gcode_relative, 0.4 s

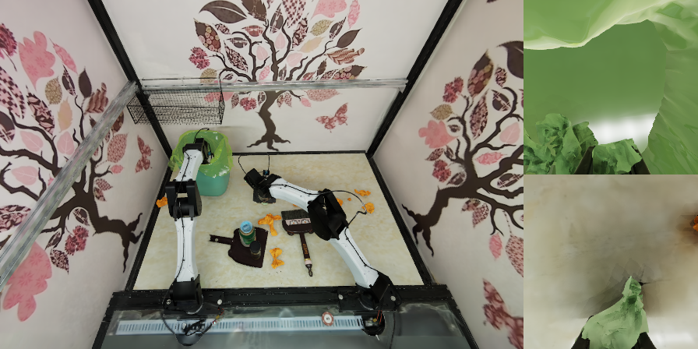R 430 44 33, 43 0 -91, -8 -100 -3, 28. L 521 298 57, 12 -15 -98, -6 -99 14, 25. Camera -125 56 888, 63 0 -77, -2 -100 -1

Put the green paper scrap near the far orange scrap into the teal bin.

T1 G91 G1 X0.1 Y-0.1 Z-0.2 A-0.3 B0.1 C-0.1 S0.0
T2 G91 G1 X-0.2 Y-0.4 Z-0.3 A0.1 B0.0 C-0.1 S0.0
